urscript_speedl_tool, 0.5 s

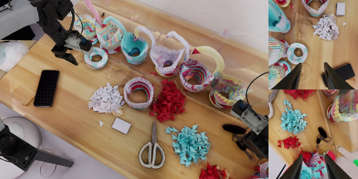R 343 608 122, -5 98 17, 77 -7 63, 55. L -210 654 433, 38 91 -17, -41 0 -91, 58. Camera 778, 0 91 41, 100 0 0

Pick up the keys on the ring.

speedl(in_tool([-0.010, 0.059, 0.084, 0.16, -0.13, -0.67]), a=5) # right
rq_move(106) # right
speedl(in_tool([0.000, 0.000, 0.000, 0.00, 0.00, 0.00]), a=5) # left
rq_move(93) # left
